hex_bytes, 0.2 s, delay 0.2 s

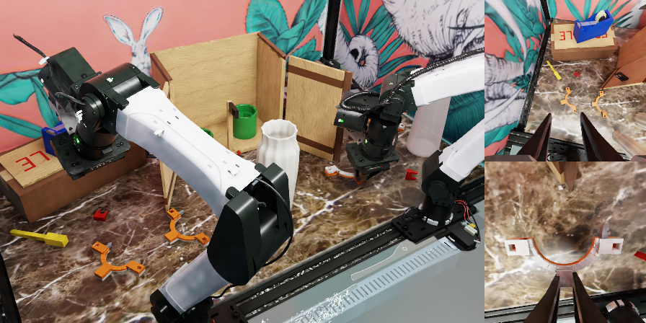R 274 738 881, -8 98 20, 95 1 31, 19. L -263 521 657, -40 79 46, 76 1 65, 43. Camera 797, 0 62 78, 100 0 0

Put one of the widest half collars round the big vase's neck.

7EF81481B7FB7F77FFEC2800800800800800800912
